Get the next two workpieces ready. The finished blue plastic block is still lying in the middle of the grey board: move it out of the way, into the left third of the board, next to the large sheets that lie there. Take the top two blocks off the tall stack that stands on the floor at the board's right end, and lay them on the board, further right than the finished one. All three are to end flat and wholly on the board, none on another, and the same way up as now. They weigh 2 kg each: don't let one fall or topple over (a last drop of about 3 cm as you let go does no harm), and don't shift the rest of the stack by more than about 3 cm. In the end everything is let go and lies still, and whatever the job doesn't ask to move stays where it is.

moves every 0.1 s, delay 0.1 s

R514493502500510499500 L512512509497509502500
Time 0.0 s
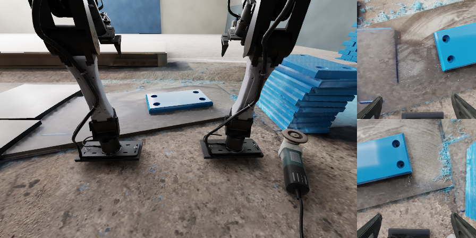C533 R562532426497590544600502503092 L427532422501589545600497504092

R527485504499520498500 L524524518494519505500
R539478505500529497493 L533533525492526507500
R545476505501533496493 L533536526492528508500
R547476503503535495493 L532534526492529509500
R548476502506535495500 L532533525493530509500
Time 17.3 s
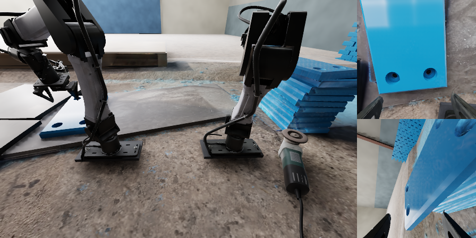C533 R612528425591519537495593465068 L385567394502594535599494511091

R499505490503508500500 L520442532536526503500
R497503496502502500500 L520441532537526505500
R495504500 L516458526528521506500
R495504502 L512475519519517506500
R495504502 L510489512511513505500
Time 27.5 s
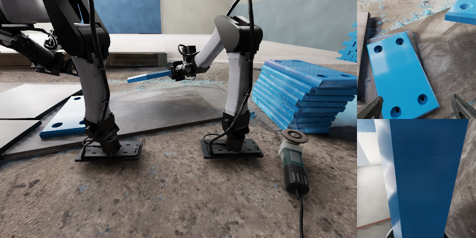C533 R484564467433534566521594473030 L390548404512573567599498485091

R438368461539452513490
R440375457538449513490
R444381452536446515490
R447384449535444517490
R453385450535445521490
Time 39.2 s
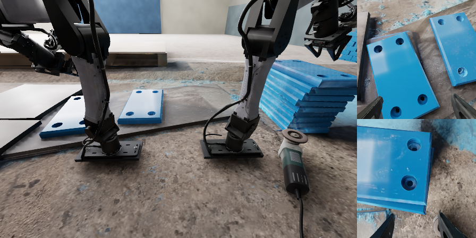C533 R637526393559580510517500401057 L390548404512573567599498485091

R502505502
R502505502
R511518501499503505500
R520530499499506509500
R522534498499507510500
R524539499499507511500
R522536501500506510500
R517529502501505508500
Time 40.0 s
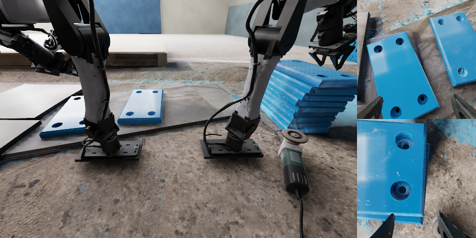C533 R644536391552585503510498401057 L390548404512573567599498485091

R514528503502503506500
R512524504502502504500
R509522503501502504500
R508523504501501505500
R508523503501501504500
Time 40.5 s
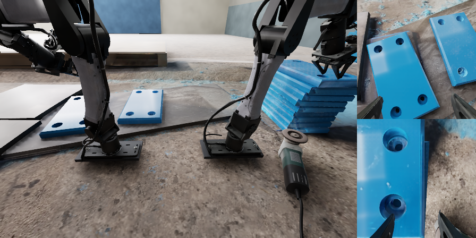C533 R649543391550587502507498400057 L390548404512573567599498485091

R507523503501501504500
R505521503501500504500
R505519503501500504500
R505519503501500504500
R505519504501500504500
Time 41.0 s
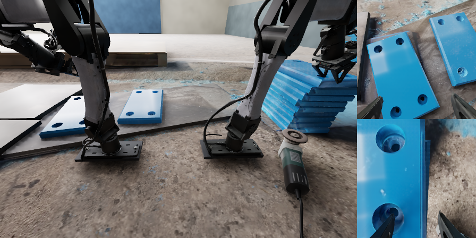C533 R651547391550586502506499400057 L390548404512573567599498485091

R504520504500500504500
R503518503500500504500
R502517502500500504460
R501516502500500505460
R500516502500500505465
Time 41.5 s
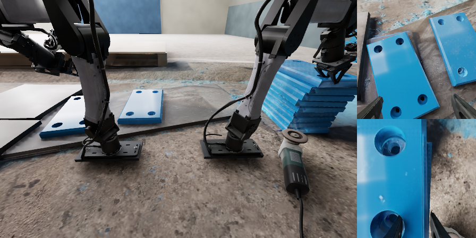C533 R652548392551586503506500400032 L390548404512573567599498485091

R500515501499500505468
R500516501499500505468
R500515501499500505468
R500516501499500505490
R500515501499500505490
R500516500499500505490
R500516501499500505490
R500515501499500505490
R500515500499500505490
R500516501499500505490
R500516501499500505490
R500515500499500505490
R500515500499500505490
R500516501499500505490
R500515501499500505490
R500515501499500505490
R500516501499500505490
R500516501499500505490
R500515500499500505490
R500515501499500505490
R500516501499500505490
R500515501499500505490
R500515501499500505490
R500515501499500505490
R500515500499500505490
R500515501499500505490
R500515501499500505490
R500515501499500505490
R494504501499495505490
R488494501499491505490
R484493502500487504490
R478494503500483503490
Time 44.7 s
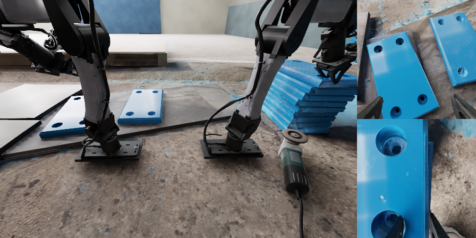C533 R652548392550587504507500400032 L390548404512573567599498485091

R473495504500478503490
R467496505500475503490
R465496508500472502490
R464496512501470502490
R464497514501468502490
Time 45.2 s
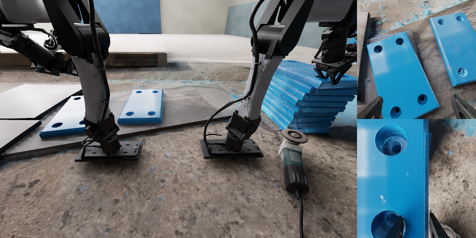C533 R647548388549587507516500401032 L390548404512573567599498485091

R463497517501466502490
R462498520502464502490
R460498522502463502490
R465498523502466502490
R471498524502471503490
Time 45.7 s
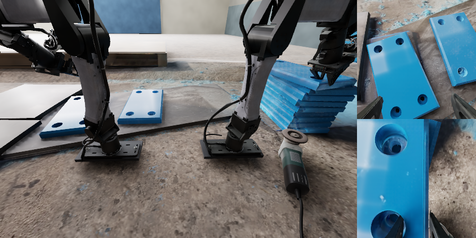C533 R641548387547587514531499405032 L390548404512573567599498485091

R480497521503479502490
R486496517503485500490
R489496515503488500490
R489497515503488500490
R490497513503490500490
R493497512503492499490
R495496510503494499490
R498496509503497499490
R500496507503498498490
R500496508503498498490
R499496508503498498490
R499496508502498498490
R499496507502498498490
R499496507502498498490
R499496508502498498490
R499496508502498498490
R499496507502498498490
R499496507502498498490
R499496508502498498490
R499496508502498498490
R499496507502498498490
R499496507502498498490
R499496508502498498490
R499496508502498498490
R499496507502498498537
R499496507502498498537
R499496507502498498528
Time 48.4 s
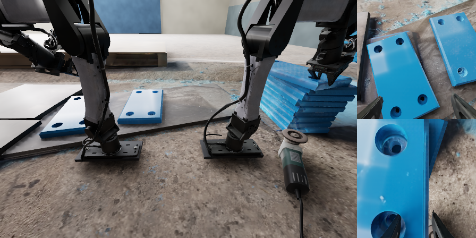C533 R641548387547587515533499406067 L390548404512573567599498485091

R499496507502498498500
R498495507502498498500
R498495507502498499500
R498494507502498499500
R498493507502498498500
R492480506503498498500
R486467504504499498500
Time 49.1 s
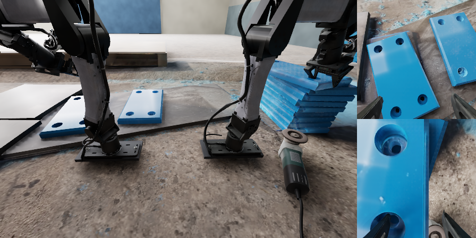C533 R641548387547587515533499406068 L390548404512573567599498485091

R479461508511503496500
R476459514518506492500
R468463522527512490500
R462472527534515491500
R459481528537518494500
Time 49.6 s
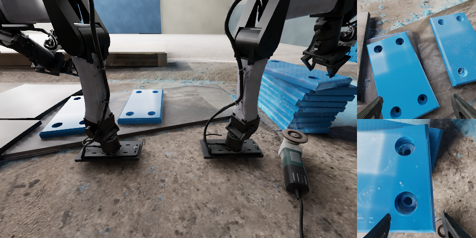C533 R632537391556578527525515404068 L390548404512573567599498485091

R459485527539519496500
R461488527540520497500
R463490524540521497500
R468496521539523498500
R473500517538525499500
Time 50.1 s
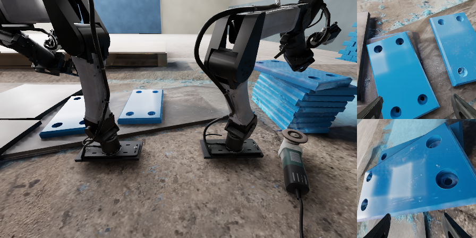C533 R616533404570552549513558420068 L390548404512573567599498485091

R477504514538527499500
R480504511538528498500
R482504507538530497500
R484503504538531497500
R493500494527525498500
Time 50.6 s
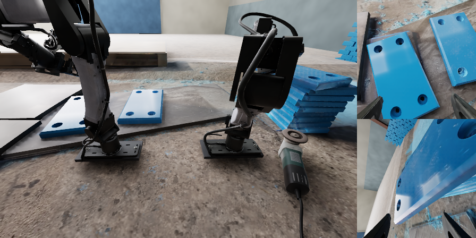C533 R603536417583523551502590456068 L390548404512573567599498485091

R501500486515519500500
R504496485507512500500
R501493492506506499500
R499494496504503499500
R498495498503501499500
